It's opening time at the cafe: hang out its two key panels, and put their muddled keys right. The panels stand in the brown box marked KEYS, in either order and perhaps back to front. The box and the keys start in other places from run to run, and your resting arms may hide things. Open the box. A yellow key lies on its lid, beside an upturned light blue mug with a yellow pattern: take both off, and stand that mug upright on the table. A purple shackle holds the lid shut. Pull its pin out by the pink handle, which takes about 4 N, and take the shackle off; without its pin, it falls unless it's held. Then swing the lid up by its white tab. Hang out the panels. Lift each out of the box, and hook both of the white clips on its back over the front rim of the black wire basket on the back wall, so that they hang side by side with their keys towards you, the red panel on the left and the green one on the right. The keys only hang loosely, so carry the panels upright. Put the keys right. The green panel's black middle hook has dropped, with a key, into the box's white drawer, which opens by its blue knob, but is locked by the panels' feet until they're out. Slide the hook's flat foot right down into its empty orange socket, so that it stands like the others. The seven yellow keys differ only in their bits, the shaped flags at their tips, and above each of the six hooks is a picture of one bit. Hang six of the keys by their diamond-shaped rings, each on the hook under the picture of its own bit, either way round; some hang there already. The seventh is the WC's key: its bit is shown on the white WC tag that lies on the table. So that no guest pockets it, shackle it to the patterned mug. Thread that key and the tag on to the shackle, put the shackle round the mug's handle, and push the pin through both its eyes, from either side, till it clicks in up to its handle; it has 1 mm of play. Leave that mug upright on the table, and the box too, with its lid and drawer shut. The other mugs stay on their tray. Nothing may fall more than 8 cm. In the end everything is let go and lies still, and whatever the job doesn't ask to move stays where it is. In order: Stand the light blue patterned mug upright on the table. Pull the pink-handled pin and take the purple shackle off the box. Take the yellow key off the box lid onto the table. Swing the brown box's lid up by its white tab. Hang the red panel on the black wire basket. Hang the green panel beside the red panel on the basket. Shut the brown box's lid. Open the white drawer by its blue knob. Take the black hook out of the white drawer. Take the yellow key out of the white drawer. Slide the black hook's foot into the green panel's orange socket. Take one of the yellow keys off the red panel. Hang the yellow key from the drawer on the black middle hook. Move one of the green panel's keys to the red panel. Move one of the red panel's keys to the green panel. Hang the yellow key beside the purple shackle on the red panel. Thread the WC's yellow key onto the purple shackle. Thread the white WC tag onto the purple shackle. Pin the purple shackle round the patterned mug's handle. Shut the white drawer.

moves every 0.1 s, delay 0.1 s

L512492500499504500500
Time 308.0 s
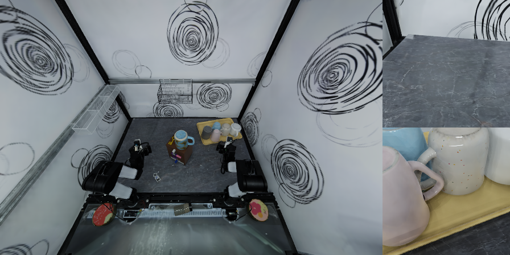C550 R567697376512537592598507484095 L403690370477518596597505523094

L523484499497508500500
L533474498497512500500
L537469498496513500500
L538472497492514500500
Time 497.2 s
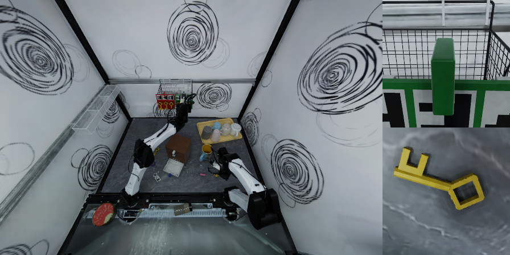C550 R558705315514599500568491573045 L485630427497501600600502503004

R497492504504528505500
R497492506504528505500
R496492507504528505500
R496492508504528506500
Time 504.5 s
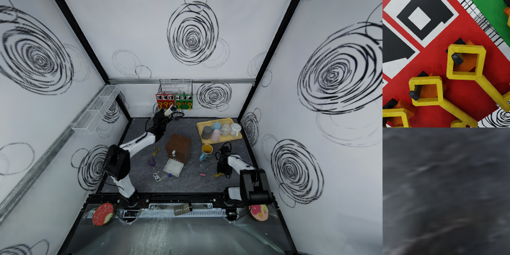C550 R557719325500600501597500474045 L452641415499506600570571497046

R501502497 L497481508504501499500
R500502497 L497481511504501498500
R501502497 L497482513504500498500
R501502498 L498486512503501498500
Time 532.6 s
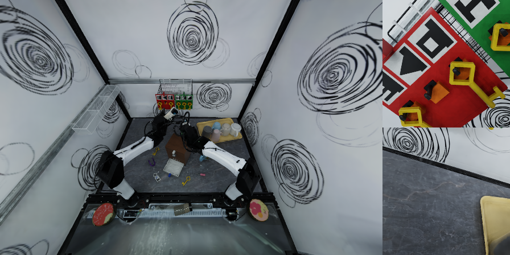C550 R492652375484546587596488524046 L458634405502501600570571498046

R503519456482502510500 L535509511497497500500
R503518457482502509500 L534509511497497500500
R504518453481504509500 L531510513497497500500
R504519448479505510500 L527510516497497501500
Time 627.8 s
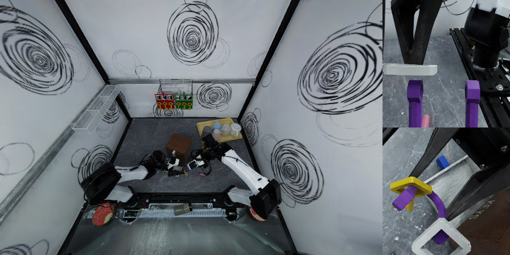C550 R500672322433574496453463580027 L490679316598515485486499401040

hold
hold
hold
hold
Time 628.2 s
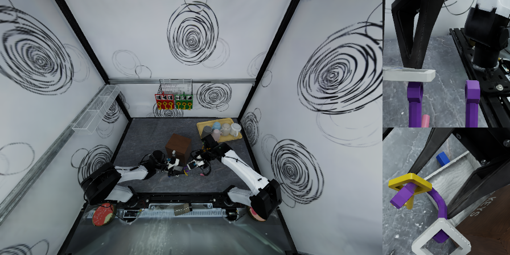C550 R501672322434575497454462580027 L490679316598515485486499401040

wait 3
R498502500
R496505500
R494508501
R494509502
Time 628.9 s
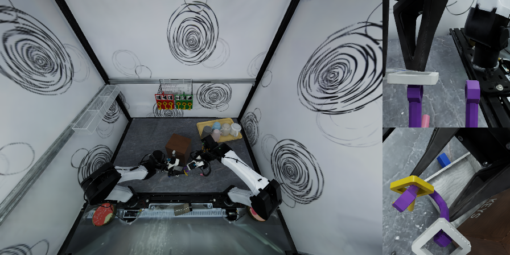C550 R500673322433574496453462580027 L490679316598515485486498401040

R494509503
R494509504
R495508504
R495509504
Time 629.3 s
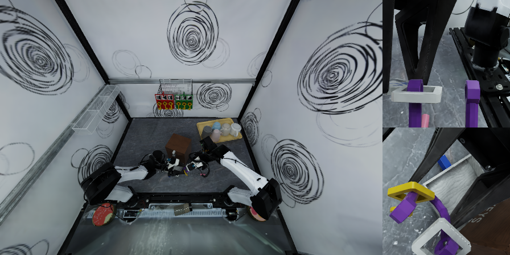C550 R498675322433574497453461580027 L490679316598515485486498401040

R494510504
R495509504
R496506504
R498504504
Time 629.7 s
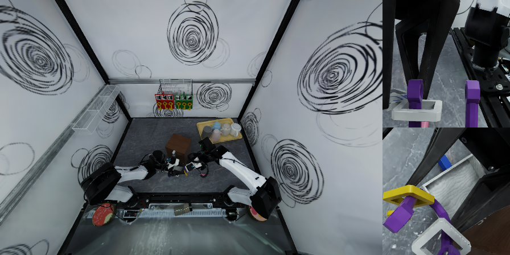C550 R497677322433574497453462580027 L490679316598515485486498401040

R498503503
R499504502
R499504502
R499503502
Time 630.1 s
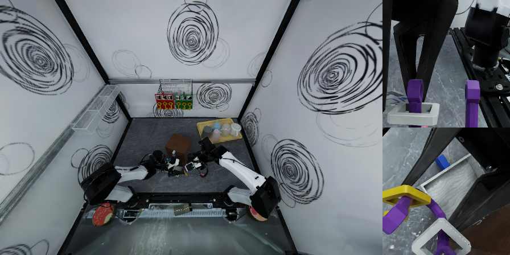C550 R497677322433574497454462580027 L490679316598515485486498401040

R500502501
hold
hold
hold
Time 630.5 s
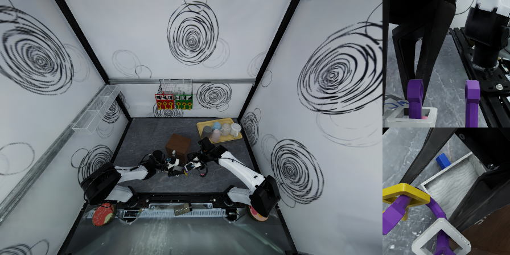C550 R497678323433575497454462580027 L490679316598515485486498401040

R500500500500499501514
R500500500500499500512
R500500500500499500508
hold
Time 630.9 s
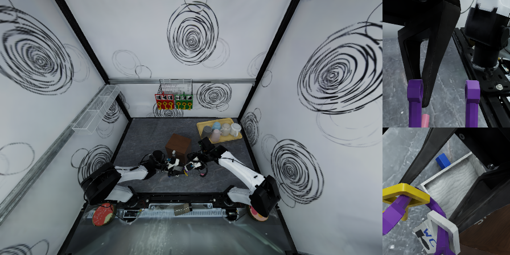C550 R497678323434575497454462580039 L490679316598515485486498401040

hold
hold
R509491502
R517482503500500501500
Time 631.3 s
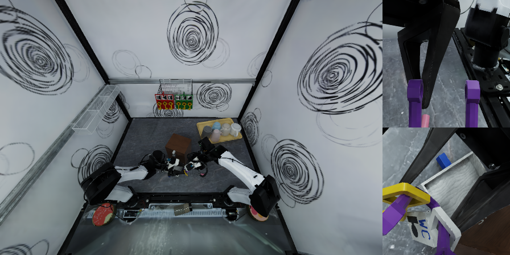C550 R497678323434575496453462580039 L490679316598515485486498401040

R525476503499501502500
R526472501498501503500
R525488494494505504500
R522505489490509505500
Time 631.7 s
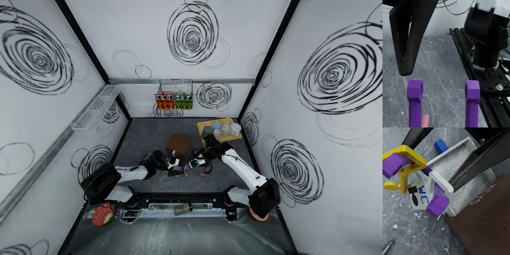C550 R504674326434575499457463582039 L490679316598515485486498401040

R522520486487514506500
R521528487484517506500
R519528492485519508500
R518526495486520509500
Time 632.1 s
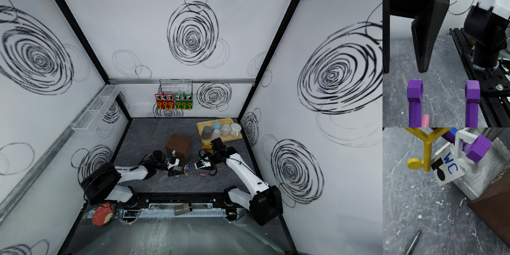C550 R513682323432573499470474592039 L490679316598515485486498401040

R518526495486520510500
R516524496487519510500
R509514497491513509500
R506511497493511509500
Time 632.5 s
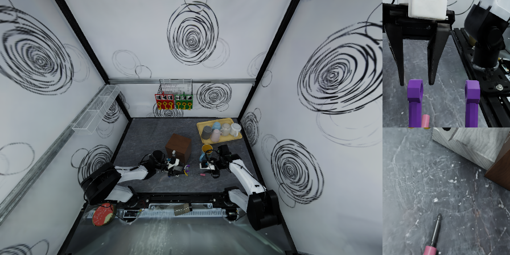C550 R521695321428570504494488599039 L490679316598515485486498401040

R505509498494510508500
R507511496493510508500
R506509496494509507500
R502504497496506506500
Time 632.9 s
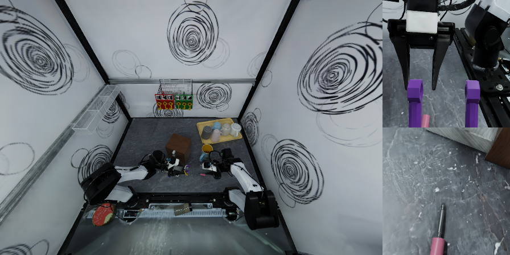C550 R524699320426567508503492600039 L490679316598515485486498401040

R501503497496505506500
R501502497496505506500
R502504496495506505500
R502505495495505505500
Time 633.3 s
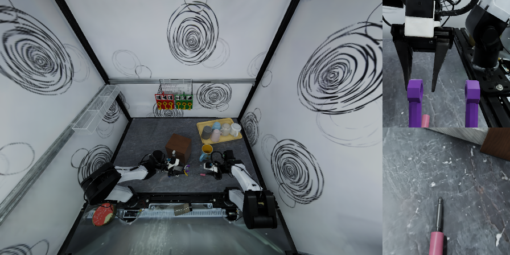C550 R525701320425565511510494599039 L490679316598515485486498401040

R502505495494505505500
R502504496495505505500
R500502496496503505500
R498499496497502504500
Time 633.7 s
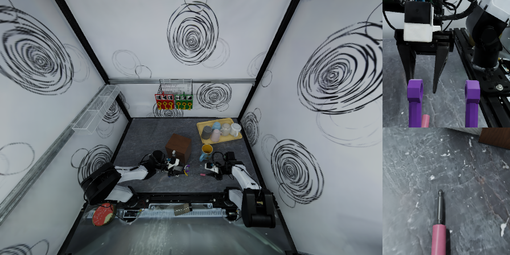C550 R527703320425565512514498599039 L490679316598515485486498401040

R497498497497501504500
R497498496498501504500
R497498496498501504500
R497498496497501504500
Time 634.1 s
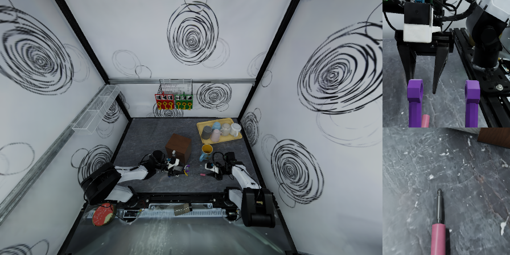C550 R527703320424564512514498599039 L490679316598515485486498401040

R498497497498501503500
R498497498
R499499498
R500499498
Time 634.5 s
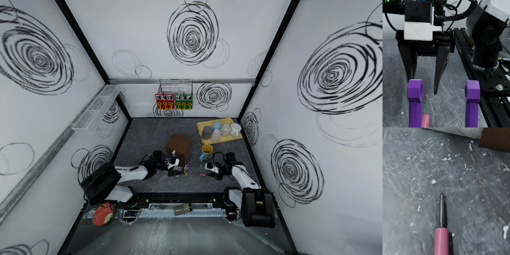C550 R526703320423562512515499599039 L490679316598515485486498401040

R500500498
hold
hold
hold
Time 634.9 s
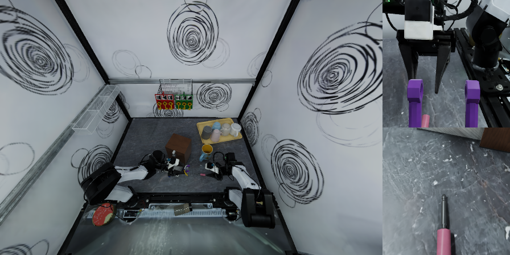C550 R526703319422562512516500599039 L490679316598515485486498401040

hold
R495510501
R490520501500499499500
R486527503
R487526508
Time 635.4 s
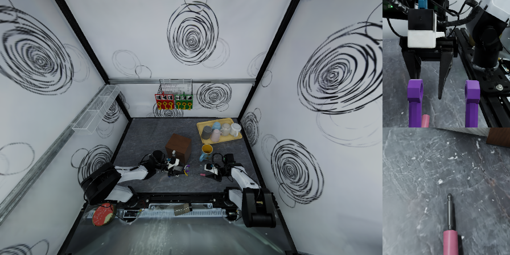C550 R524706317422562510515503599039 L490679316598515485486498401040

R491520514504501499500
R493516517506502498500
R494514517507502498500
R495513514506501497500
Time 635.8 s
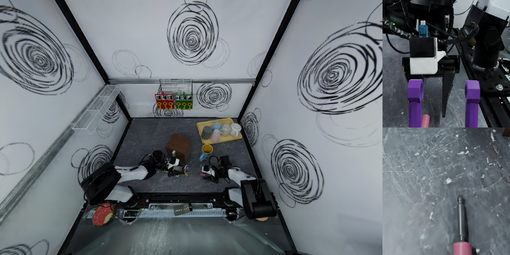C550 R521713317421561507514506599039 L490679316598515485486498401040

R496512513505501497500
R498508512505501497500
R498508511505501497500
R498509509505501497500
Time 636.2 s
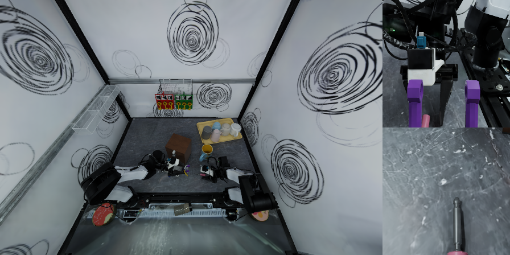C550 R519716318421560508515505599039 L490679316598515485486498401040

R497511508504501497500
R498510508504501497500
R499507510505501497500
R500504510505501497500
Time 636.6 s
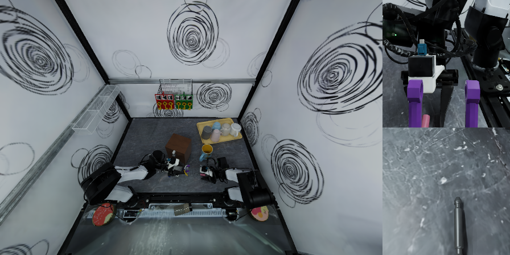C550 R518718318421560509515505599039 L490679316598515485486498401040

R501504507504500496500
R501504506504500496500
R501504506503500496500
R501504505503500497500
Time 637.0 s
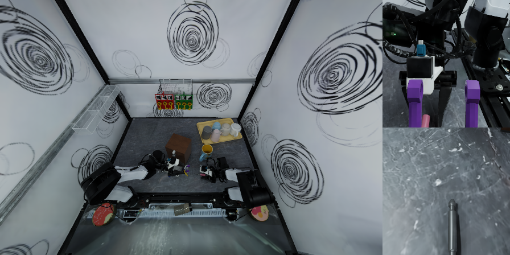C550 R518718319421560510515503599039 L490679316598515485486498401040

R502504504502501497500
R502503503
R502503501
R503503501
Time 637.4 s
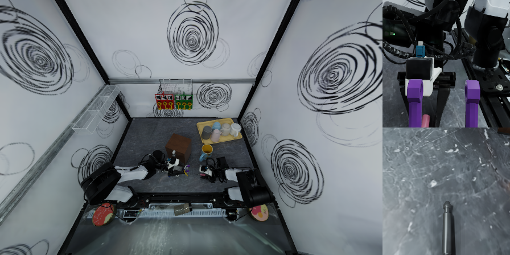C550 R518718320421561511515501599038 L490679316598515485486498401040

R503503501
R502503500500500498462
R502502500500500498462
R502502500500500498485
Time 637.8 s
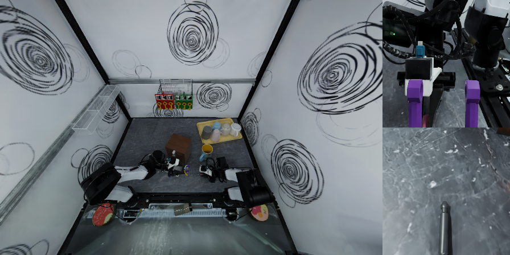C550 R517718320421560511515501599013 L490679316598515485486498401040

R502502500500500499488
R502502500500500498488
R502502500500500498488
R502491500
R502479500
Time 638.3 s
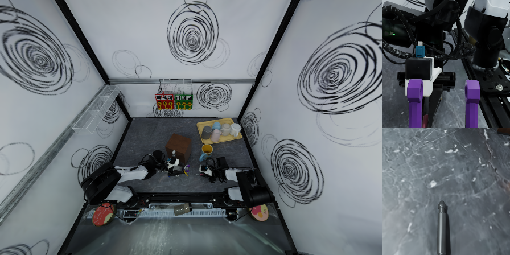C550 R518718320422561511515501599013 L490679316598515485486498401040

R506472503497504501490 L503503501498496503490
R507468503494506505490 L507505502496492506490
R510474503489510509490 L511510505493486510490
R512478503486512511490 L513514509490481514490
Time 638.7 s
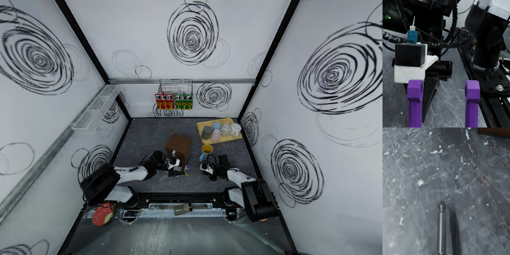C550 R522712323426565516524502597013 L491679315598517488488497401040

R511479503486513514490 L513518515489477517490
R509476504487514517490 L512519520489474518490
R508475503488514518490 L511519523490473518490
R507475503488515519490 L509521523490472518490
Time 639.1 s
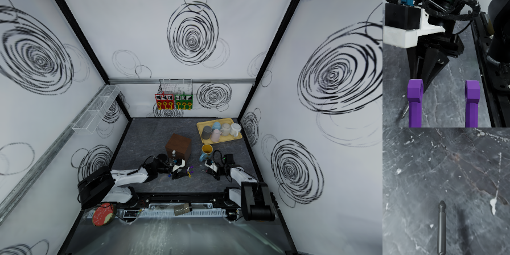C550 R528711324427565521539515591013 L495683315596529500504489401040

R507474504489515520490 L507520522492471518490
R507474505490516521490 L506521521493471518490
R508471509492516521490 L504523521494470519490
R508469512493516521490 L502525522494470519490
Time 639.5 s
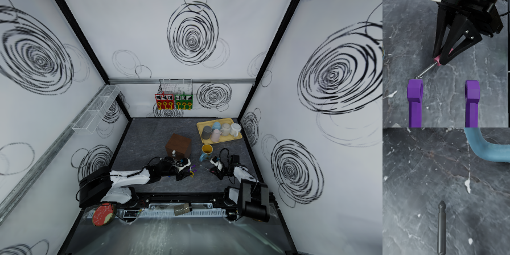C550 R535709325426561528555532577013 L500688318587546519530484406040

R506466518495514521490 L501526525496469519490
R504464522497513521490 L501526527497469518490
R499469517499508518490 L502523529499471516490
R496474511501505515490 L500520529501474514490
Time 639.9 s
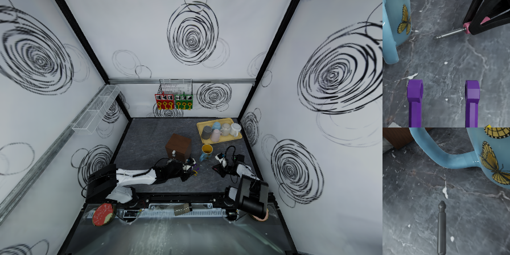C550 R539704330425556535562542566013 L504694322571560535552487416040

R494479506502502513490 L498516527502477512490
R494480505503501512490 L497512522502481509490
R494480505504501511490 L497510519502485508490
R495480506504501511490 L496509517502487507490
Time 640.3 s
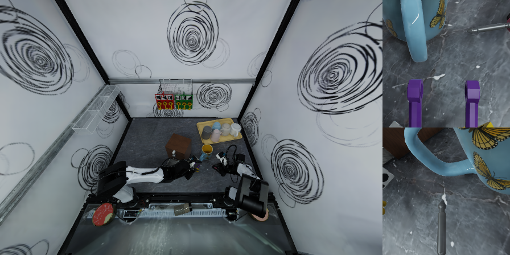C550 R539703330424554535562545564013 L505698328560566546566492425040

R495482506505501509490 L497508515502488506490
R496485505504500508490 L497508514502489506490
R496489502503500506490 L498508514502490506490
R497492502503500504490 L498507513502490506490
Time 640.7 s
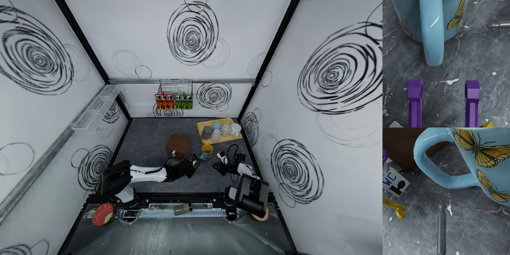C550 R538700332421548537559548565013 L505699331554567550571495430040

R498496500 L497506510502492505490
L496505508502493504490
L495504506502495504490
R500502499 L496504505502495504490
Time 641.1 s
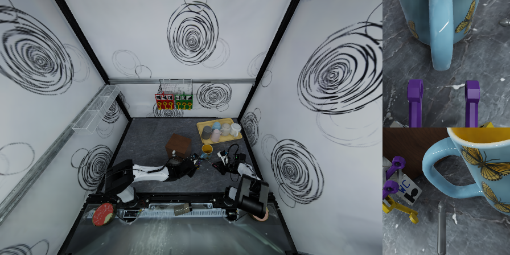C550 R537698332419546538558548566013 L506700332552568552573496432040

R500502499 L496504505502496504490
R500502499 L496504505502496504490
R500502499 L497503504502497503490
R500503499 L497502503501497502490
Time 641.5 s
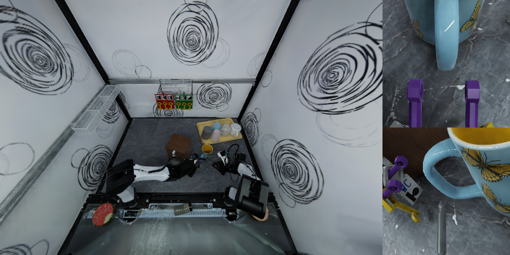C550 R537698332419545538558548566013 L505700333550568553575498434040

R500503499 L498501502
R500503499
R500503499
R500502499
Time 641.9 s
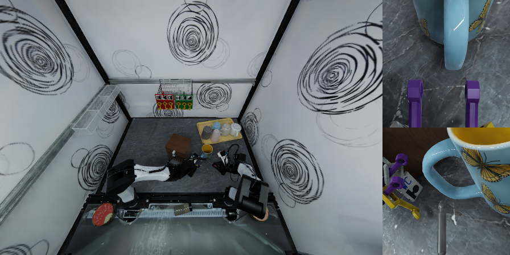C550 R537698332420545538558547566013 L505700333547569555576499435040

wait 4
L506503506500499500490
L511506513500497500490
L514507517500496500490
L513506517500496499490
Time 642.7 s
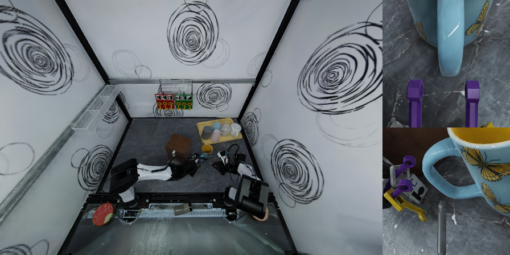C550 R537698332420545538558547566013 L507702334547569555576500436040

L507502514501496499490
R497503502499498499490 L504500513501497499490
R494505504499497499490 L503499513
R493505506500497499490 L504499512
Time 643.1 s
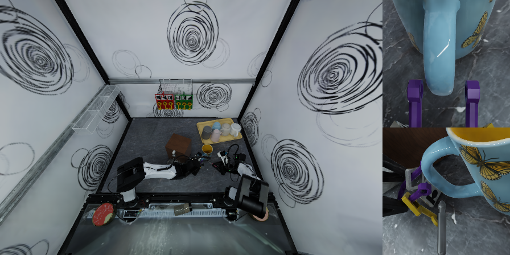C550 R537699332419546537558549566013 L511704337546569556578500437040

R495503506 L502499511
R496503506 L502499510
R495503507501498499490 L502500510
R494504507 L503500511
